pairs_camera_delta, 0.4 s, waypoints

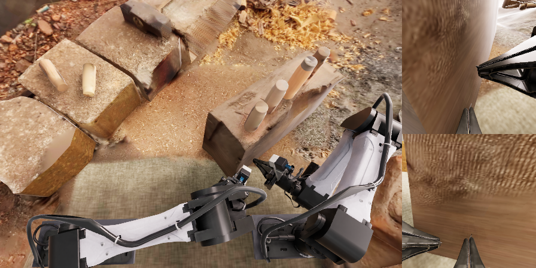R 196 98 747, -75 -52 40, 64 -71 29, 0. L 145 133 755, 51 -63 58, 84 51 -18, 0. Camera 784, 1 -37 -93

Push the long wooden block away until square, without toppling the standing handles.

R: position x=+8 y=+4 z=+21 rotation rx=-4.6 ry=+5.1 rz=+0.0 | L: position x=-4 y=+0 z=+1 rotation rx=-1.1 ry=-0.7 rz=+0.6
